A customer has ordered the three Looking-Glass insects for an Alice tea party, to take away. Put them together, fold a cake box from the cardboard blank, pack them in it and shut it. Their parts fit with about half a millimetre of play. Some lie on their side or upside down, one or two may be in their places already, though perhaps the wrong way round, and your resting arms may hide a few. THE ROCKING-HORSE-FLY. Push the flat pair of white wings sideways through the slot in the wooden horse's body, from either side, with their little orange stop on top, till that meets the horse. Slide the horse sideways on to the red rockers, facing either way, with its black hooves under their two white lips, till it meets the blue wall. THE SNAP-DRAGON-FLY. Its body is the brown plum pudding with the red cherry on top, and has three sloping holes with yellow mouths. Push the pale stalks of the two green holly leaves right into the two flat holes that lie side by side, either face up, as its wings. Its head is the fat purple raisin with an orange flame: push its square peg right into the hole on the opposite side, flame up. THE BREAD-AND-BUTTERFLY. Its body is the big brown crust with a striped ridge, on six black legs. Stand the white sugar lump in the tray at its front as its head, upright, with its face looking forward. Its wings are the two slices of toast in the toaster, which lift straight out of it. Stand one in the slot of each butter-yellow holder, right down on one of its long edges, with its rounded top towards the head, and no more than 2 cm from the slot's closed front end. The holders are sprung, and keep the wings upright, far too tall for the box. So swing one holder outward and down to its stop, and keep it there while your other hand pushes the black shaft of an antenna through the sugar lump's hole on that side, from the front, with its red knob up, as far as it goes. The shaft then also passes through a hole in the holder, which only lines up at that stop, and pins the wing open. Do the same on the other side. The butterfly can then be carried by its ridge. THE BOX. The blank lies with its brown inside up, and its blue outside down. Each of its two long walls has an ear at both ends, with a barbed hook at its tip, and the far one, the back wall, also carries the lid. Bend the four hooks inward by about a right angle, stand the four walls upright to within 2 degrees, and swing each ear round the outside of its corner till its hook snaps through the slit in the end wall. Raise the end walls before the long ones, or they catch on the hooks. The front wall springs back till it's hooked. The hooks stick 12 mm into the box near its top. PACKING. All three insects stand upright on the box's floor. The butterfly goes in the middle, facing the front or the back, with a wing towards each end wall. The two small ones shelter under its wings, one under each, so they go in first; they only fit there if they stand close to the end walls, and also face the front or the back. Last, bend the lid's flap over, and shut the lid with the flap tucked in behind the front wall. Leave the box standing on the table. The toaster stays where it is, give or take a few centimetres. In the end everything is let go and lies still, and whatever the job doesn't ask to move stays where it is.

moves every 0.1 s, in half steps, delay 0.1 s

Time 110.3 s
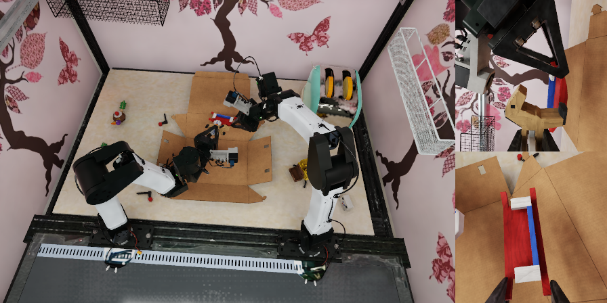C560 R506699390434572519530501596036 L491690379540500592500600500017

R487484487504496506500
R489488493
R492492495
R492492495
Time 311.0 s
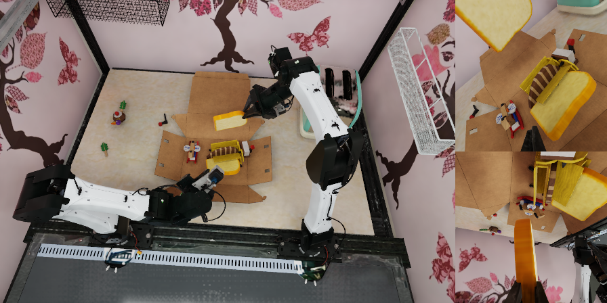C560 R511676378434575497523517404012 L485697342534534588571552453000

R464530481473504514500
R469538482475502512500
R473528482481498509500
R477528484483496509500
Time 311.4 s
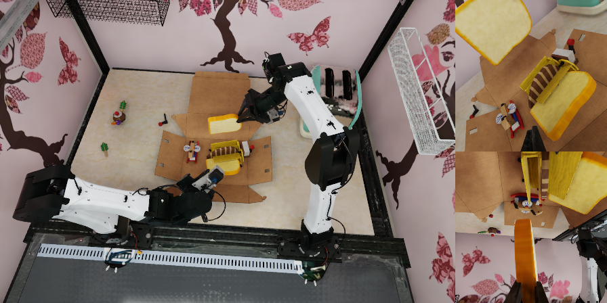C560 R508680378431572494518510402012 L485697342534534588571552453000

R481528485485496509500
R483534485483496507500
R483534485483496507500
R483532487484496507500
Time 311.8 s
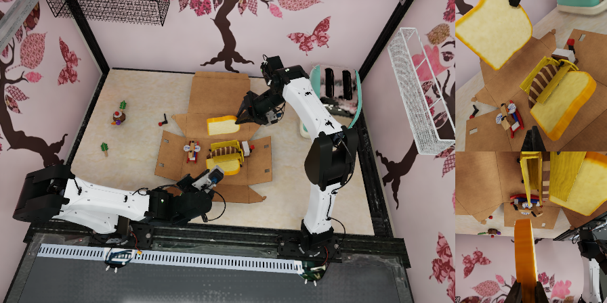C560 R507682378430572494518509402012 L485697342534534588571552453000

R483536485482494505500
R485538485482494505500
R485532483482494505500
R485526481484494505500
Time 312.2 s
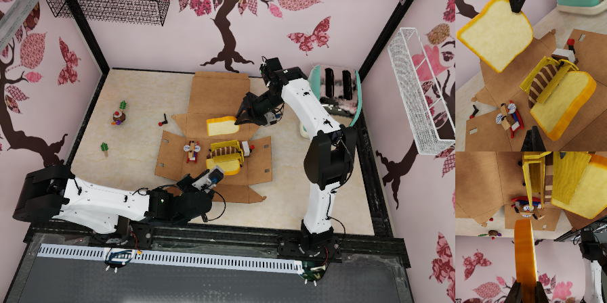C560 R507684379430572494517508402012 L485697342534534588571552453000

R487520481484494505500
R486520479484494505500
R486520479484494505500
R486520479484494505500
R486520479484494505500
R486520479484494505500
R486520479482494505500
